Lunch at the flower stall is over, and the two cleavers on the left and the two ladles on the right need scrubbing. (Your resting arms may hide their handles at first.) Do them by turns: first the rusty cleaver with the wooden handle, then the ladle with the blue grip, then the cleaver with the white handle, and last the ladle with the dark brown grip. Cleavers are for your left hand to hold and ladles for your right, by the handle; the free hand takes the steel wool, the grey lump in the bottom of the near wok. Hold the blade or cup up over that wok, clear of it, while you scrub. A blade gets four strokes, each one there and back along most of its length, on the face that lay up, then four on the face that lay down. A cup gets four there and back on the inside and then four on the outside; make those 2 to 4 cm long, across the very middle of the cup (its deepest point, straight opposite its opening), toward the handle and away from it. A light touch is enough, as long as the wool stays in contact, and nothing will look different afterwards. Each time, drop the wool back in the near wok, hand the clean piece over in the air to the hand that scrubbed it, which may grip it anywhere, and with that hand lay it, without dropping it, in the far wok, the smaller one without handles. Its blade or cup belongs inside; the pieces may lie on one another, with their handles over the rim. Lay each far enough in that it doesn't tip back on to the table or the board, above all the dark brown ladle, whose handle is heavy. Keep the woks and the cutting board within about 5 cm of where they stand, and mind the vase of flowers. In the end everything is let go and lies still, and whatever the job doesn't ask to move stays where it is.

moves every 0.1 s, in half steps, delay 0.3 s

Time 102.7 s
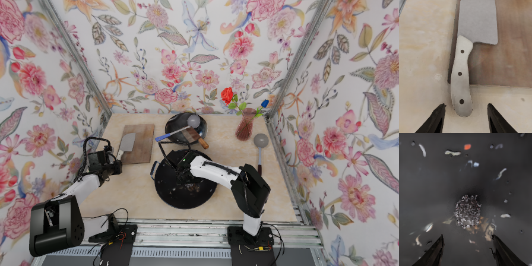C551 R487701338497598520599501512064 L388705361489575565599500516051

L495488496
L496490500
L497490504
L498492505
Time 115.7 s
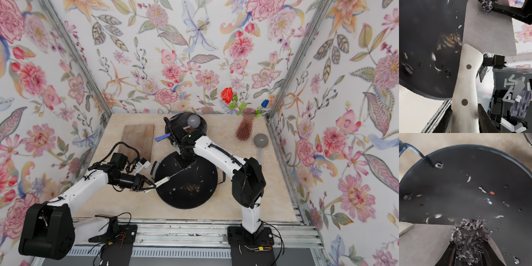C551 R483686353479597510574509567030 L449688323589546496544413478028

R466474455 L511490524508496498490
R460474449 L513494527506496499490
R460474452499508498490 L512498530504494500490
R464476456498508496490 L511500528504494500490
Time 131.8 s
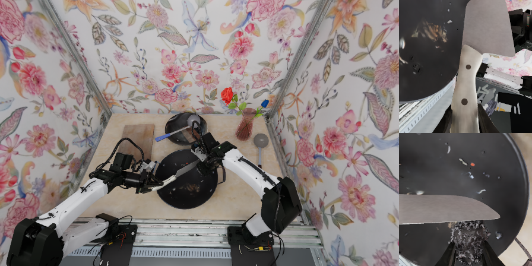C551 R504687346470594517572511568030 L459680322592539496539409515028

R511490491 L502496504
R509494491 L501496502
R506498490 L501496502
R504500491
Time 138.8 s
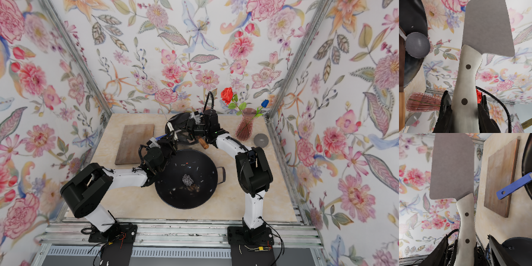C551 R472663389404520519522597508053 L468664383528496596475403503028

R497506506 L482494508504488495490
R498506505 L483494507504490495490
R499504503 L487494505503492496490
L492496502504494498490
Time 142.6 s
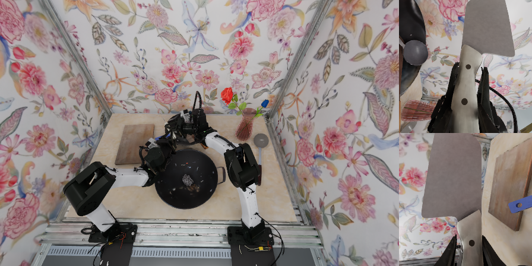C551 R458664393403517518520597511032 L466664385521494598474404499028

L502496499502502499524
L502496499502502499524
L504496498502502499524
L499496487502502499524
L496498477502502499524
R512506505503500494490 L492498461500500500524
R523506512508500489490 L491498446500500500524
R539506524516500480490 L497500437492504507524
R558510543526502472473 L497490437489506509507
R566494546538498470476 L495530450471506525500
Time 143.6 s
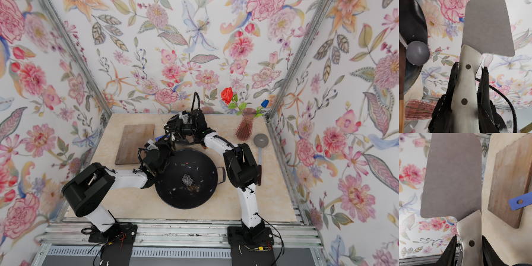C551 R456666390403520513521597511029 L464667381522497597476403502046

R572496547550494466476 L491546459464504534500
R570498537552488462476 L497588465450506546500
R560484526555480463490 L504630470437506560500
R557472525558476464490 L512644468432508563500
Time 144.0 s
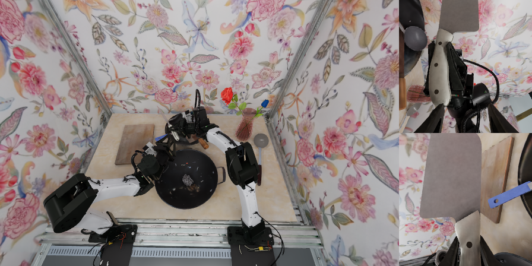C551 R466673397408537516539591512026 L467655370531492595475403500053

R557468528558474464490 L507642464433508564500
R560474531555474463490 L502638458435506564500
R566482532554476461490 L495638455435504564500
R567488534551478460490 L492634452436504563506
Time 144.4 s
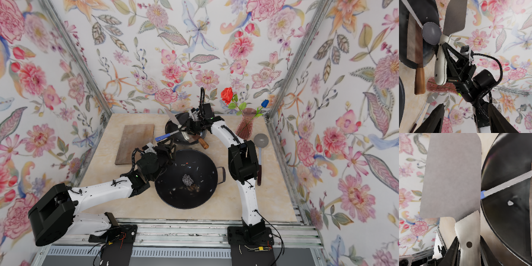C551 R475678401417553517556579526026 L471661367539512592491402516053

R565490535548476460490 L487636452437504564506
R558486539548476460490 L486642453436504567505
R554484541547476461490 L482646451435502568500
R550486541544476460490 L477640446437502569500
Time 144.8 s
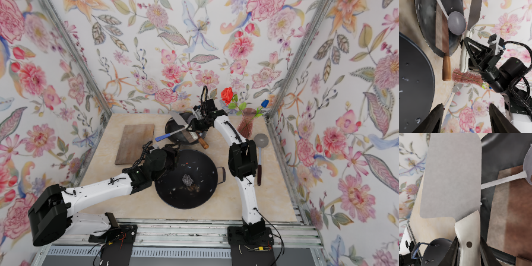C551 R487684406431570519570556544026 L478668361544538581514408536059

R546486543542476461490 L472632445437502569500
R538488543537476464490 L468626442440504570500
R533492539533478464490 L463622441440504570500
R524490535529482470490 L457618439441504571500
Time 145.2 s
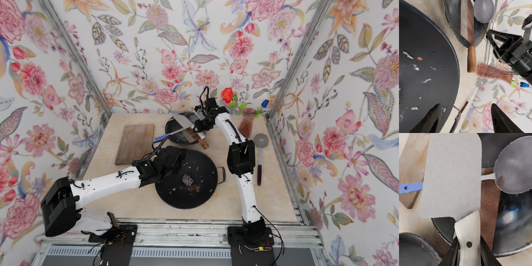C551 R495689410445581523575535557026 L484676357542559569533420550060

R518488529525484475490 L454614437442506573500
R508474523520488487490 L442596445455502564500
R498458522521490497490 L438588445458502564500
R491450516518494504490 L433582445458502564500
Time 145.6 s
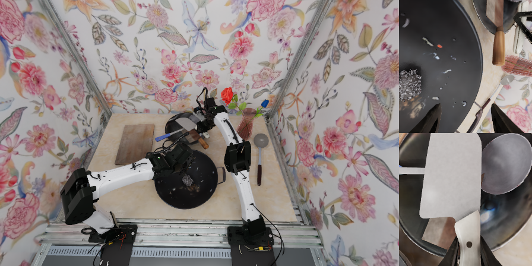C551 R502696414463589525574513566026 L490686353534580549552440561060

R487446514517494506490 L438574454460502561500
R485442515518496508490 L433574453461502562500
R485440518519496510490 L427570451461502562500
R485444518517496511490 L428566453463502561500
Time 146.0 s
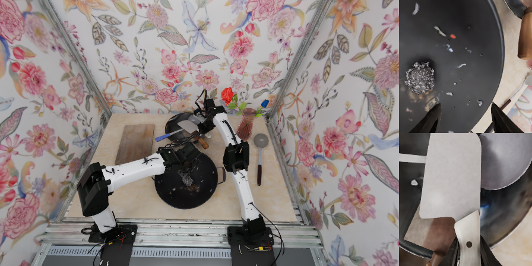C551 R504698415467591525573508568025 L493690351527588538561453564060

R485446515516496509490 L427562454467500560500
R487448509514496508490 L423560451465502561500
R489452506511498508490 L424556453462504564500
R490458503508498507490 L423552456467502560500
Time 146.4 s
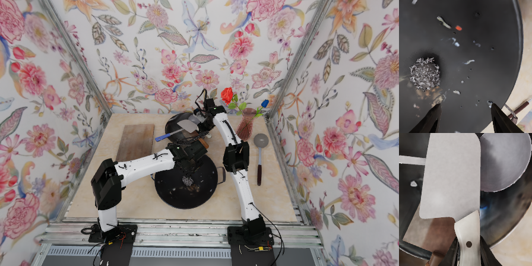C551 R503697416466590527573507569025 L494694349520594528569467564060

R492474502506498506490 L417548457472498557500
R496494500 L410542456478496551500
R498512496 L415536462480494547500
R502522495495500498490 L420534467483494544500
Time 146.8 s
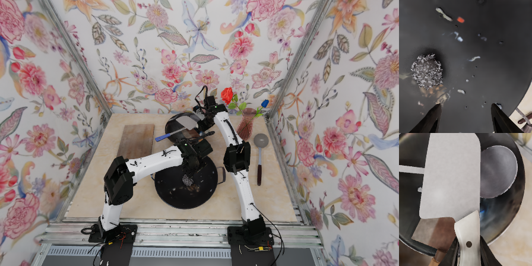C551 R502690418463587532571505570025 L496697348512598518575479563060

R503524494494502497490 L423534467485494543500
R503520496494502497490 L426530470486494542500
R502508499 L432520471488494536500
R503504501 L443510475490494528500
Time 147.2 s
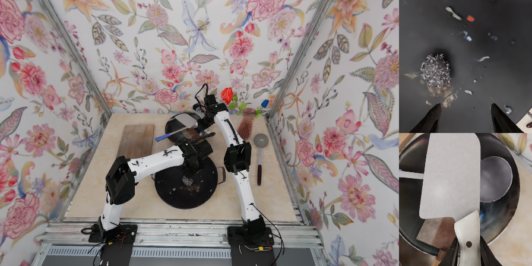C551 R501689418462586532571505570025 L494698346509598515576484563060

R503512501 L453500478491496521500
R504516498 L463500479493498516500
R503516501 L471498481493498513500
R503514501 L479498487493500508500
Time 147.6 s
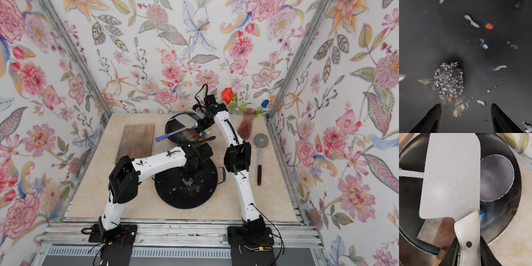C551 R501689417462587532571505570025 L490701345498599513576493565060

R503514501 L487498489496500505500
R503516501 L494498494
R503518501
R503518501
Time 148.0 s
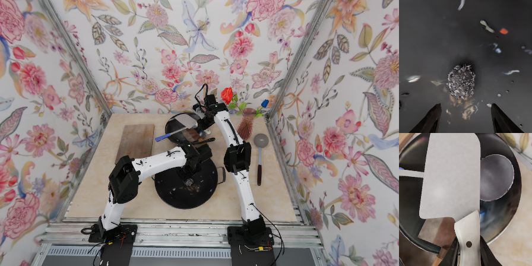C551 R501688417462587532571505570025 L486701343492599510575500566060

R502512499
hold
hold
hold
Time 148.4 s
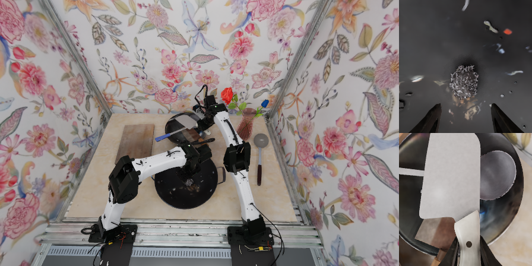C551 R502691417463588531571506570025 L486701343491599510575500566060

hold
R498492501
R499488503
R497488504
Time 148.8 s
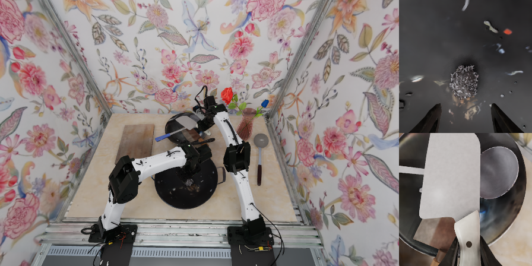C551 R502692417463588530572506570025 L486701343491599510575500566060

R497488504 L503498501
R499488503 L503496501
R504508498507506496490 L503496501
R509528495510512492490 L503496501
R508534493508510493490
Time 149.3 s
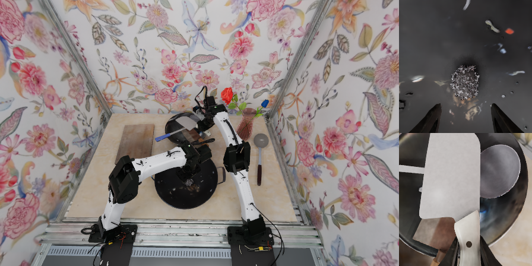C551 R502692417463588530572506570025 L485702343491599510575500566060

R501516511514508497490
R497496527519504501490
R503504519512504500490
R507502508506502499490
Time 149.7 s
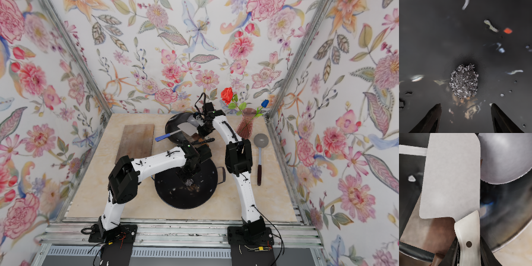C551 R502701414468590530574504567025 L486701343492599510575500566060

R508502502
R510500497
R511500494
R511500494498502496523
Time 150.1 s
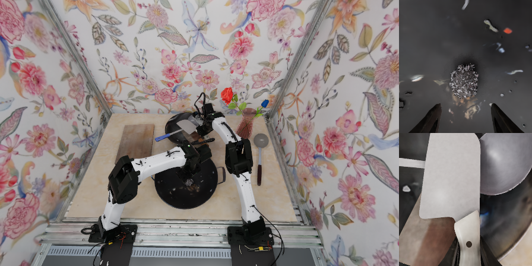C551 R501702417467588535574502567025 L486701343492599510575500566060

R511500494498502496523
R510500492498502496519
R512510489495502496500
R511520487493502495500
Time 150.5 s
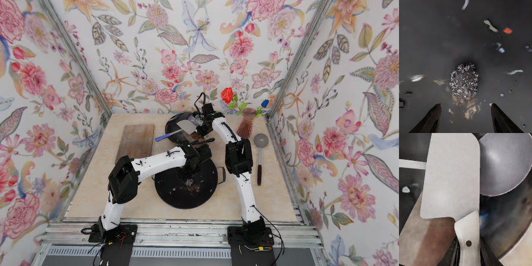C551 R501701417466587536574501567037 L486701343492599510575500566060

R510526490491502496500
R511512487492502498500
R514500483494500497500
R520478478
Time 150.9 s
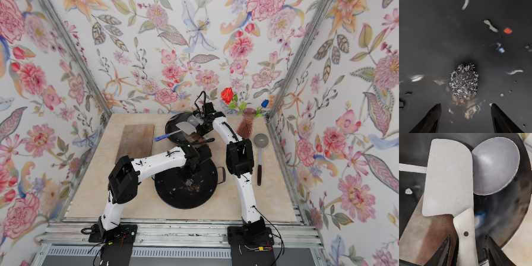C551 R502699417467586538575500567047 L486701343492599510575500566060

R523456471
R534440466498502501500
R547440461500506500500
R560456455498510501500
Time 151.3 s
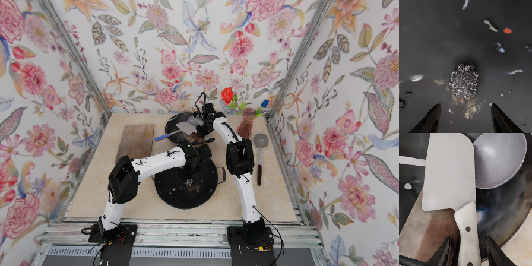C551 R503700415468588535575501566047 L486701343492599510575500566060

R565470453498512501500
R567484456498516501500
R567488461501520502500
R569490464504522503500
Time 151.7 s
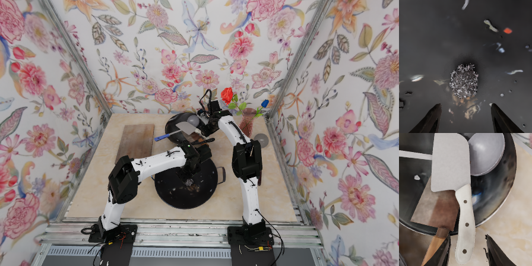C551 R512690407470588536578501563047 L486701343492599510575500566060

R570494466504524503500
R572498469505526502500
R571502472505526502500
R570508470505528502500
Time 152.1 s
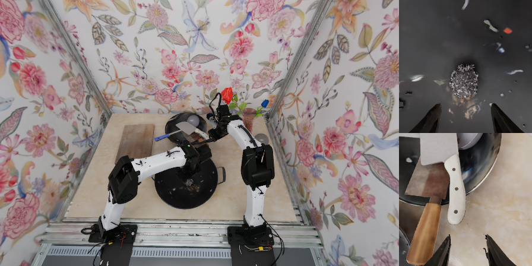C551 R522690399473589536583502556047 L486701343492599510575500566060

R571510472505528502500
R571510472505530502500
R572512474504530500500
R571514472504530500500
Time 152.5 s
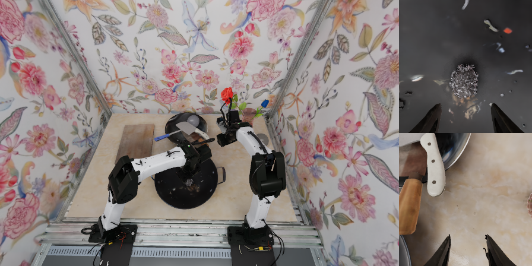C551 R534691391479589540590502544047 L486701343492599510575500566060

R571516472504530500500
R572518469504530500500
R573518471506530499500
R573518471506530499500
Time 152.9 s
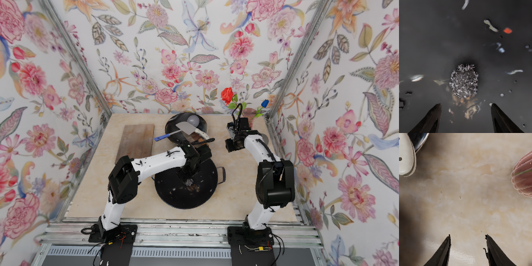C551 R545694384485589543596502529047 L486701343492599510575500566060

R573518471504530500500
R573518471504528500500
R573520471504528500500
R574522468504526498500
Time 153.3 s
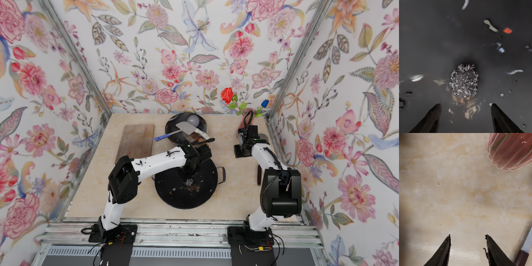C551 R557697377492589545599502514047 L486701343492599510575500566060

R571522468504526498500
R569520469504524498500
R562518472504520498500
R548512483504514498500
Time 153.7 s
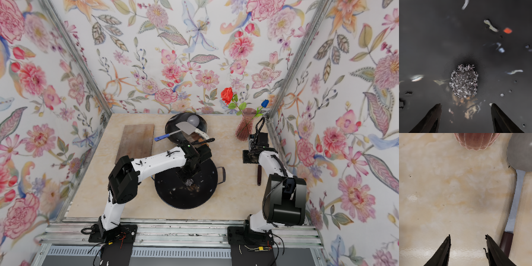C551 R569701370499589546600501499047 L486701343492599510575500566060

R539512488504510498500
R533510489504508498500
R530510488502506499500
R526508490
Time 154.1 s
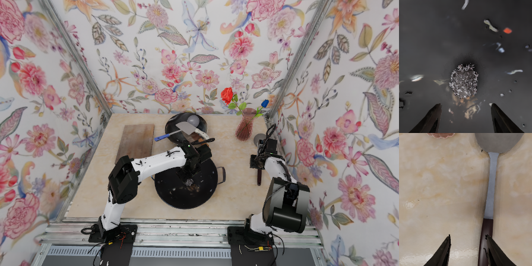C551 R578703365505589546599501486047 L486701343492599510575500566060

R519506497502500499500
R514508497501500497500
R511508496
R513508495502500499500
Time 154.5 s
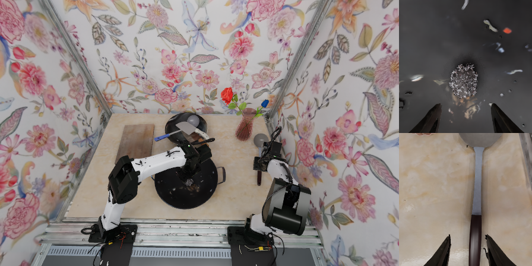C551 R584705362508588546598501481047 L486701343492599510575499566060

R517506493
R516506496502500499500
R509504500
R502504504
